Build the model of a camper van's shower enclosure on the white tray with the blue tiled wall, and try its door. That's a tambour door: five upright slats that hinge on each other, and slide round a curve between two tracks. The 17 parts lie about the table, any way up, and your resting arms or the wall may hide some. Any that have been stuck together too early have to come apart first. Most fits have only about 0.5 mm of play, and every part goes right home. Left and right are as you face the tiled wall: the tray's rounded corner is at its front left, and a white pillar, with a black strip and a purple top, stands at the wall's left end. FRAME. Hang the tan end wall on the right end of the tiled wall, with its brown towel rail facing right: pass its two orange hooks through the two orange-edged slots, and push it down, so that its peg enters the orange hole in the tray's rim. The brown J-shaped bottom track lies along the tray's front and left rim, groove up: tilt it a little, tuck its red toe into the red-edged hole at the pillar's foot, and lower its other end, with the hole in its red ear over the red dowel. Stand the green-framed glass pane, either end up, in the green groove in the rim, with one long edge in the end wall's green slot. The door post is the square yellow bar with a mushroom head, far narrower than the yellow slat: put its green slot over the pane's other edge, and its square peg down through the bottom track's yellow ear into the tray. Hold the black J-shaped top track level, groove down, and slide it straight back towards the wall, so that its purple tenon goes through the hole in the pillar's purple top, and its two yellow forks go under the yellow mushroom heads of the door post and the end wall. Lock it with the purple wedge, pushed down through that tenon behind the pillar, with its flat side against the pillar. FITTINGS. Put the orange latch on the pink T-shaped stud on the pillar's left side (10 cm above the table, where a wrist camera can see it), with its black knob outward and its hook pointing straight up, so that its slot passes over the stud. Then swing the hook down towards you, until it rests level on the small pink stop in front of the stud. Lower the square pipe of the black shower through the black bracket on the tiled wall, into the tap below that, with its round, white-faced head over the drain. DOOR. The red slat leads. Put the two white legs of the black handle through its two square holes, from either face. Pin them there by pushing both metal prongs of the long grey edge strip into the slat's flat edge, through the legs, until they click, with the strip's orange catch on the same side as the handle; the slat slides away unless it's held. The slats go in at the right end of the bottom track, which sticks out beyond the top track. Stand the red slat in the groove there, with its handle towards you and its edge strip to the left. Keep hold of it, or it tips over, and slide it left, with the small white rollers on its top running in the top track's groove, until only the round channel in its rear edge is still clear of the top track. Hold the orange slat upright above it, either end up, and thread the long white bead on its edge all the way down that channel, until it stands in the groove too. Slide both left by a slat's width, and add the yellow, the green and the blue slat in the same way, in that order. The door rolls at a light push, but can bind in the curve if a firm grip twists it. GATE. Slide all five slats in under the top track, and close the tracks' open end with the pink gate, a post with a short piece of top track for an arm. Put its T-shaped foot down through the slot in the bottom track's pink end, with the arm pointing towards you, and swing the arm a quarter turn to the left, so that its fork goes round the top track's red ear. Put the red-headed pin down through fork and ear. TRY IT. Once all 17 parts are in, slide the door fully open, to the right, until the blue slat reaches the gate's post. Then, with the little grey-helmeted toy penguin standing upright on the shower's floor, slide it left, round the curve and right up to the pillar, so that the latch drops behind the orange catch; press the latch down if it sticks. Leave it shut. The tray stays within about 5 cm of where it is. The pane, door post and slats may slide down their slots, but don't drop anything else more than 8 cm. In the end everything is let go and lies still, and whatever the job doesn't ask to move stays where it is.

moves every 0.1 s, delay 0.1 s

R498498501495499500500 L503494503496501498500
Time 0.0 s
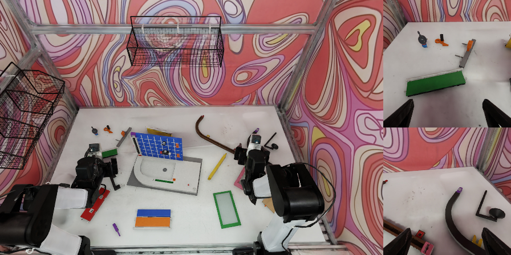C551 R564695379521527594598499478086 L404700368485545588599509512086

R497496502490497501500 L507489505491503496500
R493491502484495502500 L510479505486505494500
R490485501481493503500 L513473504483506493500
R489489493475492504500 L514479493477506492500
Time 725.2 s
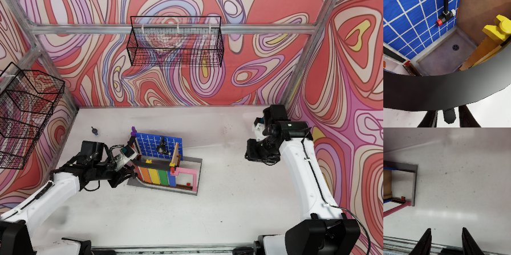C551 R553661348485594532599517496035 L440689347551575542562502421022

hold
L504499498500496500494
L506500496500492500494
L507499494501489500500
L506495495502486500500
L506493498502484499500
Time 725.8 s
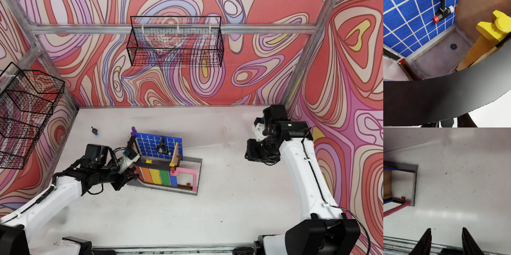C551 R553661348485594532599517496035 L443690344547576545568502426018

L506493499502483499500
L508494499502479499500
L510494498502476499500
L512494498502473498500
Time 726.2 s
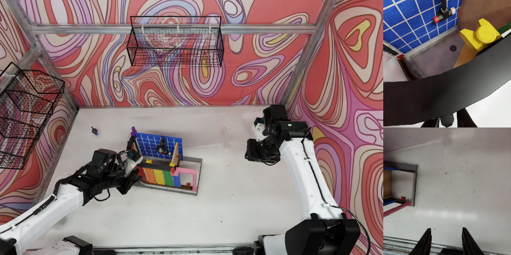C551 R553661348485594532599517496036 L448690342540577550576502435018

L511493500502471498500
L510493502502473498500
L509493503502475498500
L504493507502481498500
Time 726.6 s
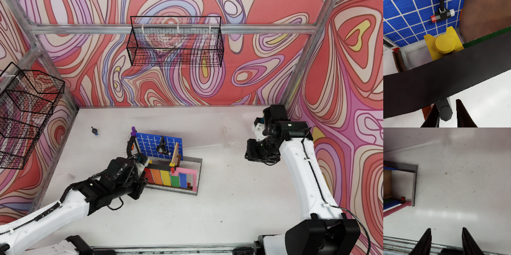C551 R553661348485594532599517496036 L454691338529577556587502451018

L506490508503485498500
L507487509504490498500
L508486508504492499500
L508487507504495499500
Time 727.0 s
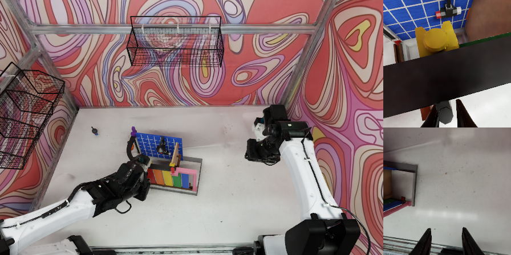C551 R553661348485594532599517496036 L456692338523578559592502460018

L508487507504496498500
L507488506503497499500
L509488506503498498500
L511488506503498498500
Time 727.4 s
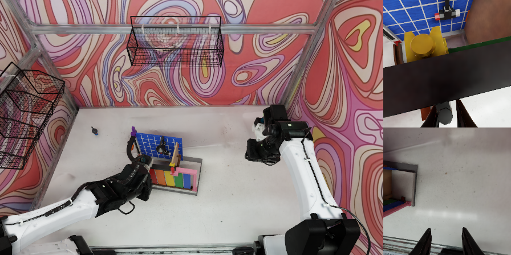C551 R553661348485594532599517496036 L458692338522577559592503462018

L510488506503498498500
L508488506503498499500
L506487506503498499500
L504488506503499499500
